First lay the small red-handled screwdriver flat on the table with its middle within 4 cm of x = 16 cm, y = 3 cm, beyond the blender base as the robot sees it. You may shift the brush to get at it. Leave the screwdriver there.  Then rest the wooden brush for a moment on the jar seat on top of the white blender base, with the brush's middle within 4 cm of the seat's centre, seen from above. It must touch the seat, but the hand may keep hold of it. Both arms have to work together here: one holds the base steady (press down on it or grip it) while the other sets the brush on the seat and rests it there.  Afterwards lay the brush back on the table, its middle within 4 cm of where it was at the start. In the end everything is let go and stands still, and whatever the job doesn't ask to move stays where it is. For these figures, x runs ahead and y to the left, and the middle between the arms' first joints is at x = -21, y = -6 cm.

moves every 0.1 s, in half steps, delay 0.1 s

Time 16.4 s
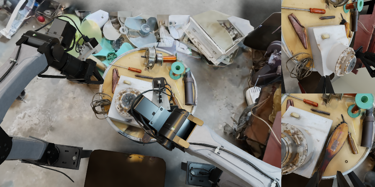C575 R515674280499591541600499503033 L471673305562576482573435478003

R520496420511558498505 L551528492492498486500
R513502432511552498500 L542522496493498488500
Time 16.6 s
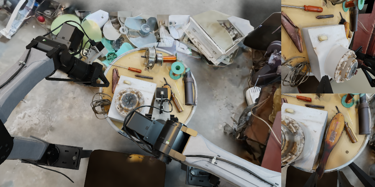C575 R515674273503591542600500491038 L475676304563575482572434478000

R500514442509546495507 L535520493492498491500
R486516450510542497507 L530518491492498491500
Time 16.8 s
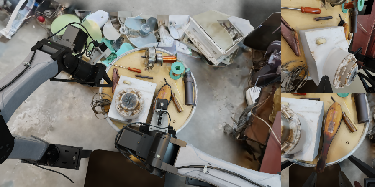C575 R513676266508591541598500481041 L477678305564574482571433479000

R472512454511536498500 L526516489490498492500
R479494473510528501500 L520512490491500493500
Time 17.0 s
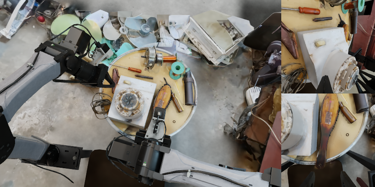C575 R511680261513591540596497474045 L479679305565574483571433479000

R488500491510524501500 L515508491491500493500
R497506502509520499500 L512504488491500493500
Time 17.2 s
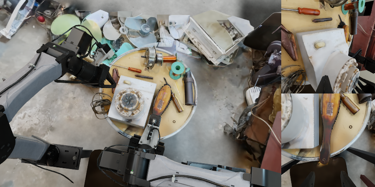C575 R507683258515590540595499468045 L480680305565574483571433479000

R497516502508514498500 L511504487491500493500
R491514501509510499500 L510502485490502495500
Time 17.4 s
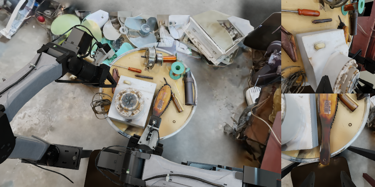C575 R507685257518590540593498463045 L480680305565574484571433479000

R488510503508506502500 L508502486491502493500
R494502506508504502500 L506500487492502495500
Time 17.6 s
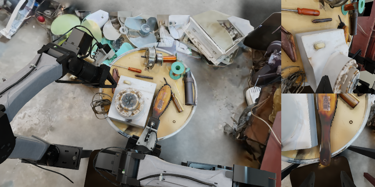C575 R506687257519590539592498461045 L480680305566573483570432480000

R499500510507502500500 L505502490493502497500
R506500513506502499500 L503502493
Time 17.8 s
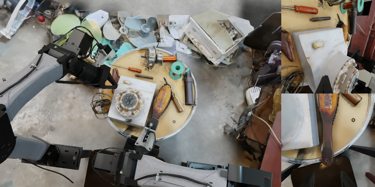C575 R505689257518590540592499460045 L481680304567572482569431480000

R508504514507500496500 L501502497
R514506515507500496500
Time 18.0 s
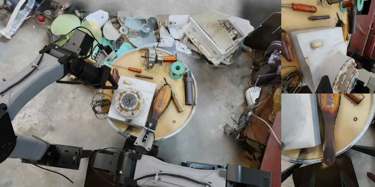C575 R504689257517590540592500460045 L481681304567571480569430481000

R515508517506500494500
R515504517507500496500
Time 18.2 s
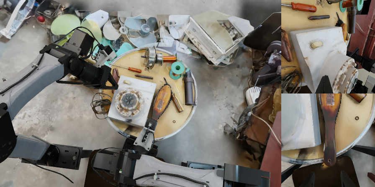C575 R504691257517590540592500460045 L481681303567571480569430481000

R514498515507500496500
R516494516506500494500
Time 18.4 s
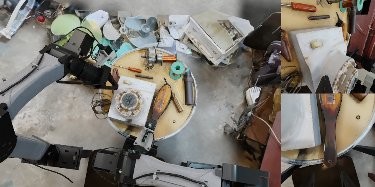C575 R504692257517590540592500460045 L481681303567571480569430481000

R516490516506500494500
R516490516506500494500
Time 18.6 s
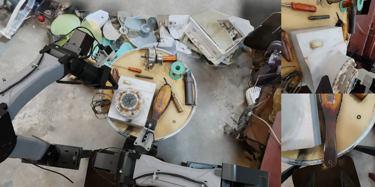C575 R503692257517590540592501460045 L481681303567571480569430481000

R517490513506498494500
R516490511506498494500
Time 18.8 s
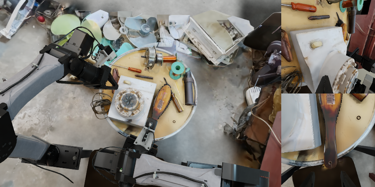C575 R504692258517590540591501459045 L481681303567571480569430481000

R513492506504498495500
R509492504
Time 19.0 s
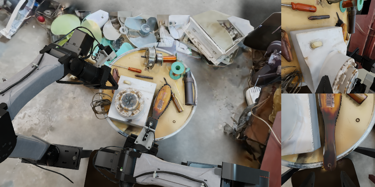C575 R504692259518589542592500460045 L481681303567571480569430481000

R508492502
R507492500
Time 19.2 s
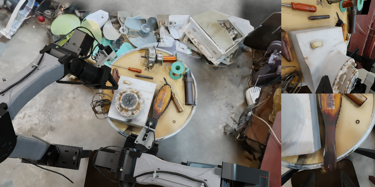C575 R505692259518589542592500460045 L481681303567571480569430481000

R506494499
R505494497
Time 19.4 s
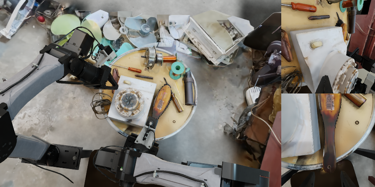C575 R505692259519588543592500460045 L481681303567571480569430481000

R503494498
R502494499
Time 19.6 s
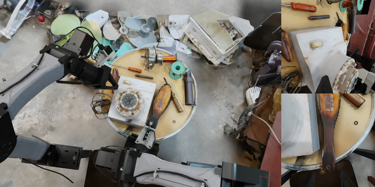C575 R505692259519588542592499460045 L481681303567571480569430481000

hold
hold
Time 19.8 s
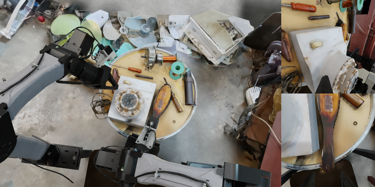C575 R506691259519588543592499460045 L481681303567571480569430481000

hold
hold
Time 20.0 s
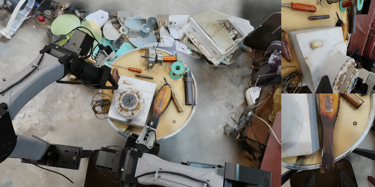C575 R506691259519588543592499460045 L481681303567571480569430481000

R501514506 L504510500
R504528511 L510522497
R506542517 L511532496
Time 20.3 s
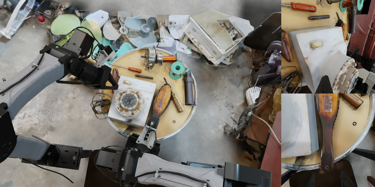C575 R507692259520588542592498460045 L481681303567571480569430481000

R495544522 L512538493
R486542523502500508500 L508538493
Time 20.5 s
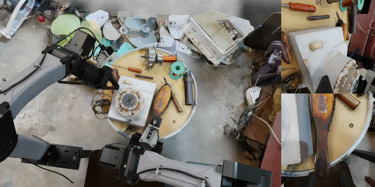C575 R510694260523588541591496459045 L482682303567571479568430480000

R482538520502498508500 L505530497
R483536518501498506500 L503524498
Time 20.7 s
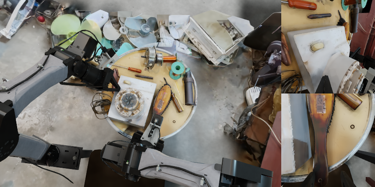C575 R510696262522588541591497459045 L483684303567571479568430480000

R484536516 L501520497
R486534515 L500522496
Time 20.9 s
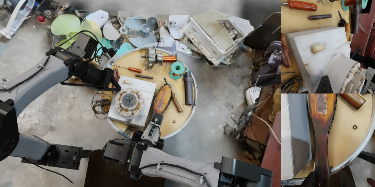C575 R510698263521589542591498459045 L483685303567571480568430480000

R486532511 L500520496
R486528508 L500522496
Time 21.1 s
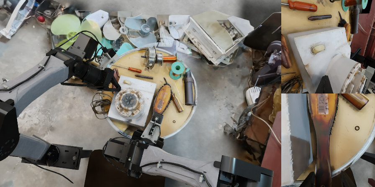C575 R510699263520589542591498459045 L483685303567571480568430480000

R485524507 L499524494
R487522506 L499528494
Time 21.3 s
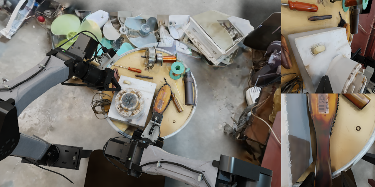C575 R510699264520589542592499460045 L483686303568571480568430479000

R489522504 L499528494
R489522504 L499524494
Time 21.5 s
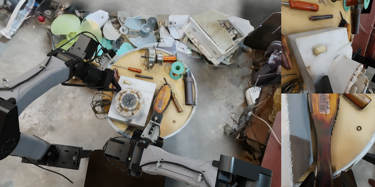C575 R509699264520589542592499460045 L483687303567571480568430480000

R490518503 L499520494
R493508504 L499516494
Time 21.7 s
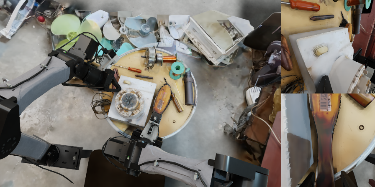C575 R509701264520589542592498460045 L483687303568571480568429480000

R497502502 L498516492
L498516492
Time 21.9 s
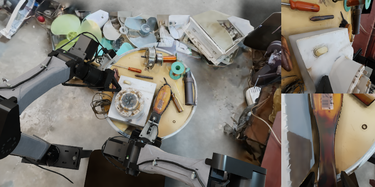C575 R508702264519589542592499460045 L483687303568571480568429479000

L498516492
L498516492
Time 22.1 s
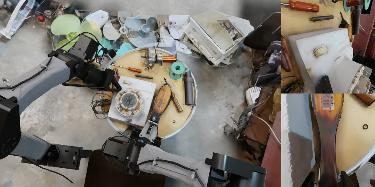C575 R508702264519589542592499460045 L484687303568570480567429480000

L495516491
L495516491496498505500
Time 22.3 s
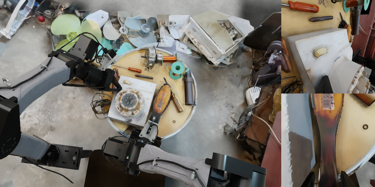C575 R508702264519589542592499460045 L484687304569570480567428480000

L492516491497498507500
L492516491497498507500
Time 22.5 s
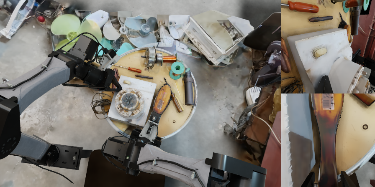C575 R508702264519589542592499460045 L484687304569570480567428480000

L492516491497498507500
L492516491497498507500
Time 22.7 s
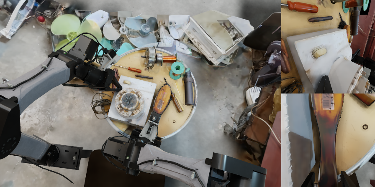C575 R508702264519589542592499460045 L484687304569569480566428481000

R502500499500500500460 L490516492498498508500
R502500499500500500460 L490516492498500508500
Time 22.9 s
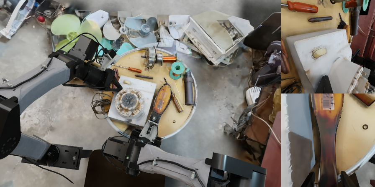C575 R508702264519589542592499460037 L484687304570569480566428481000

R500500500500500500471 L490516492498500508500
R499500498500500500471 L490516492498500508500
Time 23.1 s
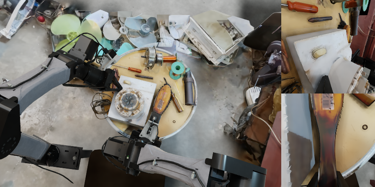C575 R508702264519589542592499460029 L484687304570569480566428481000

R499500498500500500471 L490516492498500508500
R500482496 L490518492498500508500
R502466492 L490522492498500508500
R503438486 L490522492498500508500
